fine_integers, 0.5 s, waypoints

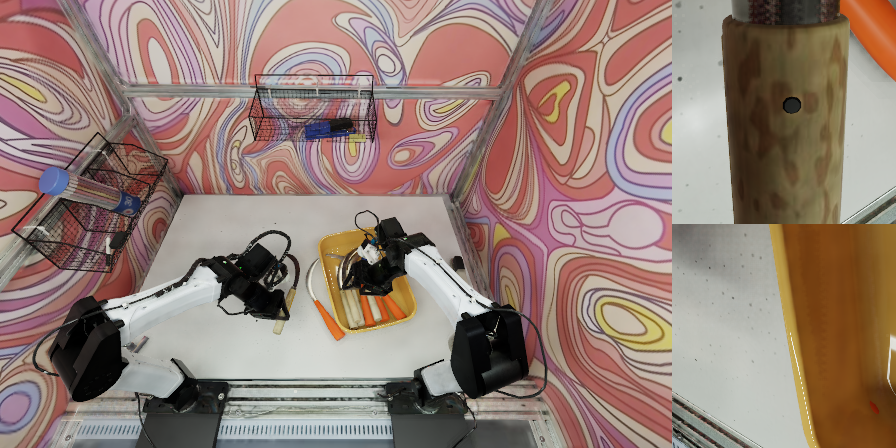R 233 -125 163, -2 60 -80, 5 -80 -60, 58. L 177 70 114, -9 -47 -88, -24 -85 48, 22. Camera -139 -72 883, 64 0 -77, 0 -100 0
23340,-12478,16348,-24959,-731,36,5794,17695,6997,11374,26221,-3492,-424,2208

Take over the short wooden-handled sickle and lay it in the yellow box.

24839,-9902,18875,-20939,-122,-704,6016,19962,5021,15993,21502,-1708,614,0
